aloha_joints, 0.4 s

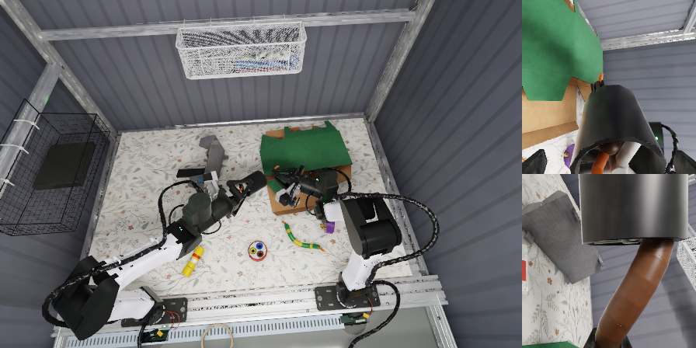R joints 10 104 36 66 -52 -72, 383 -107 160, 48 88 -2, 29 -14 95, 14. L joints -43 80 39 30 7 -79, 306 -7 204, 63 -75 -20, 0 -26 97, 93. Camera -87 -37 962, 51 -2 -86, -7 -100 -1
[-0.747, 1.405, 0.682, 0.522, 0.130, -1.384, 0.99, 0.171, 1.811, 0.632, 1.156, -0.904, -1.265, 0.15]

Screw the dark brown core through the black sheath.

[-0.746, 1.403, 0.685, 0.518, 0.131, -1.388, 0.54, 0.167, 1.812, 0.636, 1.153, -0.906, -1.268, 0.00]
